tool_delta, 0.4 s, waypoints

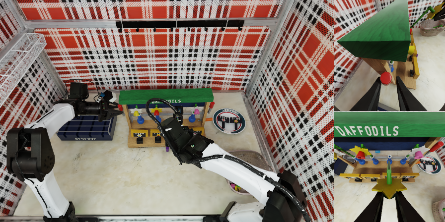R 38 651 442, -1 60 80, 100 -1 2, 24. L -225 676 573, 85 43 30, 25 17 -95, 33. Camera 877, -1 77 64, 100 1 0

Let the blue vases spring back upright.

R500500500500500500476 L506496502500500501501
